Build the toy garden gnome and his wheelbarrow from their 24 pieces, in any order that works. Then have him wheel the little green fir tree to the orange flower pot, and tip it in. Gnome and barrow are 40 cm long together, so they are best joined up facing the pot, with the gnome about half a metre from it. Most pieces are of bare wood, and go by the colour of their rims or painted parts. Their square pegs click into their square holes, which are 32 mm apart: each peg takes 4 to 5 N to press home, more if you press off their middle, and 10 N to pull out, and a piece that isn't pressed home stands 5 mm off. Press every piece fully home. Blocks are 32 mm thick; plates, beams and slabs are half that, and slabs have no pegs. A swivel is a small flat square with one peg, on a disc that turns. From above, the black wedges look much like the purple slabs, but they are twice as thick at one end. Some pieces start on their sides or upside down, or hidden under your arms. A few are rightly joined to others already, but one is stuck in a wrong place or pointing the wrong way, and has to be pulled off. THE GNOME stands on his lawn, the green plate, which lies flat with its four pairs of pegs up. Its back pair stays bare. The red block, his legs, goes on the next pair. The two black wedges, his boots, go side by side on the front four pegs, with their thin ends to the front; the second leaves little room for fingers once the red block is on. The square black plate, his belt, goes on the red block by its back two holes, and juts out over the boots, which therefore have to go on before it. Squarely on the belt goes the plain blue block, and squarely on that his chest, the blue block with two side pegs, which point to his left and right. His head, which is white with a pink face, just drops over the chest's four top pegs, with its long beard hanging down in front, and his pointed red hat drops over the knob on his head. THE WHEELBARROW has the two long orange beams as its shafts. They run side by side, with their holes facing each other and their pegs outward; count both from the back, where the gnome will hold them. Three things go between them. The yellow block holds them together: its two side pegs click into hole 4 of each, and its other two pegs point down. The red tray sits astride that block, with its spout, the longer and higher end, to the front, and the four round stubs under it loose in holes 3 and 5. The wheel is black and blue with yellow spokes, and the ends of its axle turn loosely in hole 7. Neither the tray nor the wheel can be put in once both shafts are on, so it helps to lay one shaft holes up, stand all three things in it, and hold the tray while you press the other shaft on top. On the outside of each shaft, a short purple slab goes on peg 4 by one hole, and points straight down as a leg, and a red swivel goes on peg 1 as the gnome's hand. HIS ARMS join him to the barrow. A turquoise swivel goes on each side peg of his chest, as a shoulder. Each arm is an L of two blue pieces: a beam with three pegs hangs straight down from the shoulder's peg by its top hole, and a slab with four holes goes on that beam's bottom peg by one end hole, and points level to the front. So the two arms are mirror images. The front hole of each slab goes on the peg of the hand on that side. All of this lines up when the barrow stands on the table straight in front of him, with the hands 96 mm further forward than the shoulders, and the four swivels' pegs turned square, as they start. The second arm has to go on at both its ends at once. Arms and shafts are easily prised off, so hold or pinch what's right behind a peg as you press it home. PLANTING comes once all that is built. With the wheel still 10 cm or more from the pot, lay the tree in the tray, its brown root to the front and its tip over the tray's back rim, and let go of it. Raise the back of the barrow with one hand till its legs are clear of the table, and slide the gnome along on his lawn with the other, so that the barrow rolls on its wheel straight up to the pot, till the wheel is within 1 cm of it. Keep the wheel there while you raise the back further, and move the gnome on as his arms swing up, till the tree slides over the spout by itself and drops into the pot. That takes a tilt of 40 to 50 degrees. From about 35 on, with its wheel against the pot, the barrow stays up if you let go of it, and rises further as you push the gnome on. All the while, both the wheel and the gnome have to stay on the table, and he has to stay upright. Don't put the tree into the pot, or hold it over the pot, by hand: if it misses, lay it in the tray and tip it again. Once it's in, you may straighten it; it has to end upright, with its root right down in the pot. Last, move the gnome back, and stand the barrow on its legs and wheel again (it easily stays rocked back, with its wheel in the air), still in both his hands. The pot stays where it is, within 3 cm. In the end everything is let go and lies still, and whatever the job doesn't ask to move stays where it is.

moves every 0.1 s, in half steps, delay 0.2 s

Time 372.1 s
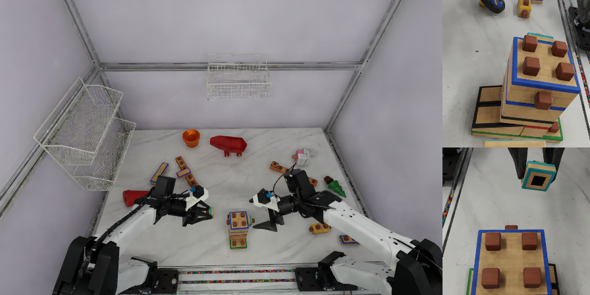C549 R532679330413550498496496600087 L497687331592539500506485401030

R500508482494496501500 L495534474516504500490
R500510482494496501500 L495530476514502500490
R500508482494496501500 L498526482512502500490
R500510482494496501500 L496526486510502501490
